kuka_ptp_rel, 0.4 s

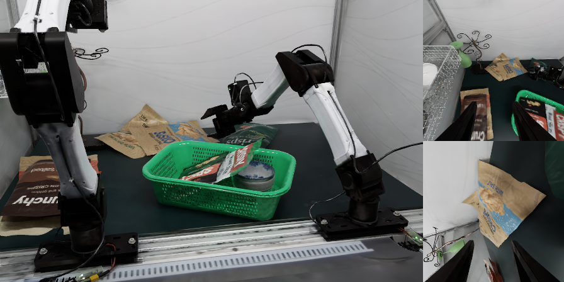R joints 20 133 89 15 -20 82, 564 -37 82, 66 60 -46, -37 -28 -89, 58. L joints -4 65 102 -68 0 0, 277 293 440, 85 -4 -52, -5 -100 0, 56. Camera -674 168 507, 92 -16 -36, -17 -98 0

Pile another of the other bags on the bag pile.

R: PTP_REL {A1 -0.55, A2 2.75, A3 0.35, A4 2.03, A5 -0.25, A6 -0.04}
R: GRIP(58.5)
L: GRIP(55.8)
